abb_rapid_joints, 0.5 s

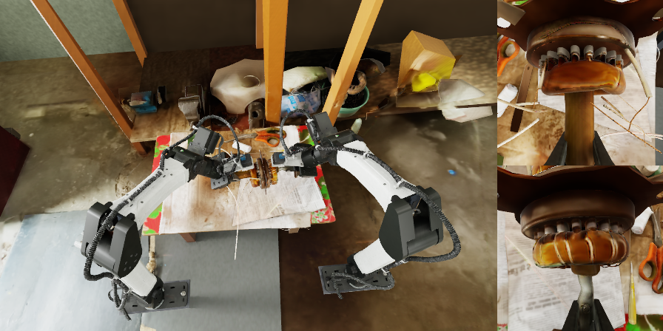R joints 16 91 73 -49 -26 -74, 328 -141 145, 20 52 -83, 97 1 24, 13. L joints -31 100 78 -41 26 51, 318 31 139, 13 -58 -80, -99 -5 -12, 20. Camera -85 8 904, 50 -2 -87, -9 -100 -3
T_ROB_R: MoveAbsJ [16.0,91.4,72.5,-49.3,-26.4,-73.5], vmax, fine, tool0;
T_ROB_R: g_MoveTo 12.7;
T_ROB_L: MoveAbsJ [-31.4,99.7,78.1,-41.1,25.6,51.3], vmax, fine, tool0;
T_ROB_L: g_MoveTo 20.5;

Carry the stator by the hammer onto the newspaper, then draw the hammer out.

T_ROB_R: MoveAbsJ [7.4,90.7,68.2,-50.1,-29.3,-84.4], vmax, fine, tool0;
T_ROB_R: g_MoveTo 0.0;
T_ROB_L: MoveAbsJ [-38.3,105.1,79.4,-34.8,20.3,42.8], vmax, fine, tool0;
T_ROB_L: g_MoveTo 0.0;
